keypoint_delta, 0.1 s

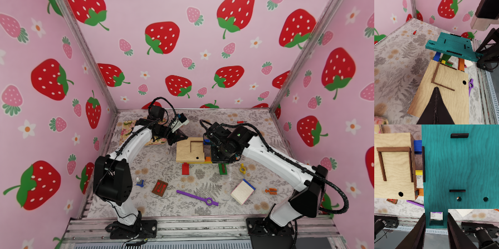R 141 684 352, -9 97 22, 100 8 2, 38. L -10 675 464, 82 56 12, 29 -22 -93, 0. Camera 893, 0 78 63, 100 0 0

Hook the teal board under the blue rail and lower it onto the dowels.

R502513501557505506482495503 L508496508508486495511485496
